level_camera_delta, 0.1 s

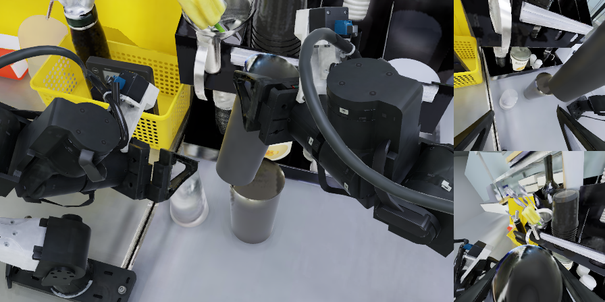R 46 405 405, -46 20 87, 87 28 40, 65. L -85 538 381, 65 57 51, 75 -34 -57, 91. Camera 770, 0 81 59, 100 0 0

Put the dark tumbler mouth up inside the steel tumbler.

R495512500509501482483 L492511507505502516501
